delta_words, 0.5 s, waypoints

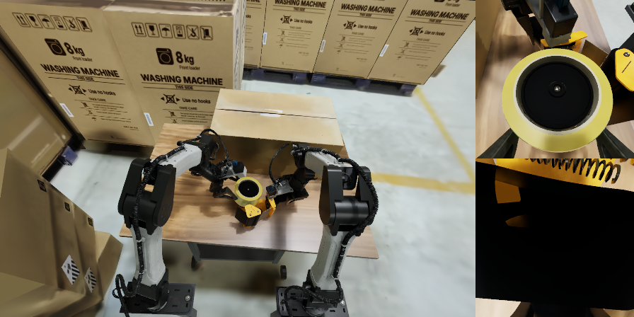R 205 777 419, -22 97 -9, -30 2 95, 36. L 7 706 420, 75 64 -17, -16 -8 -98, 76. Camera 806, 2 78 62, 100 -2 0

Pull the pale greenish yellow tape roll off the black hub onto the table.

R left 7 up 2 near 2 tipleft 2 close 36 L left 4 down 10 near 4 tipnear 1 tipleft 1 close 40
